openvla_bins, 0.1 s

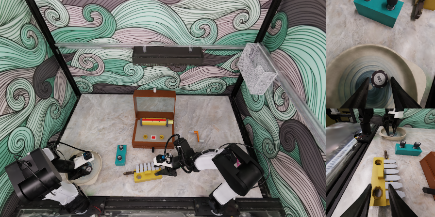R -32 305 841, -87 42 26, -17 -75 65, 34. L -395 314 881, 48 37 79, 45 68 -59, 47. Camera 900, 1 -66 -75

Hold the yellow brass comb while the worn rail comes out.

128 128 128 128 128 128 92 130 123 121 127 128 128 80
